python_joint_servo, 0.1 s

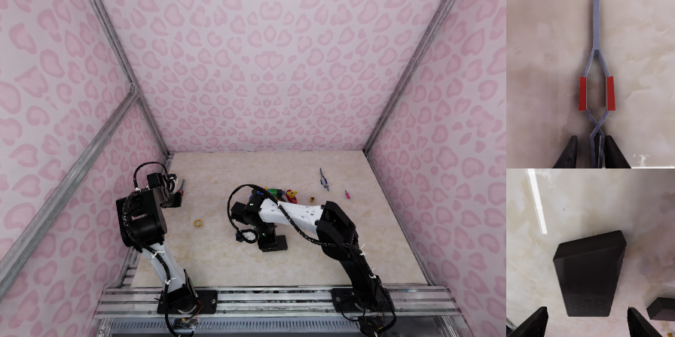R joints 61 126 102 -79 9 -32, 202 6 58, 2 -27 -96, 100 6 0, 68. L joints 23 110 63 -15 11 21, 415 440 14, 49 -1 -87, -2 -100 0, 25. Camera -133 67 872, 66 0 -75, -1 -100 -1
right.servo_j([1.061, 2.193, 1.787, -1.387, 0.154, -0.556])
right.gripper.move(0.068)
left.servo_j([0.393, 1.928, 1.106, -0.265, 0.196, 0.371])
left.gripper.move(0.025)

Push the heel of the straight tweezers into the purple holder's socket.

right.gripper.move(0.067)
left.servo_j([0.377, 1.939, 1.120, -0.253, 0.194, 0.352])
left.gripper.move(0.026)
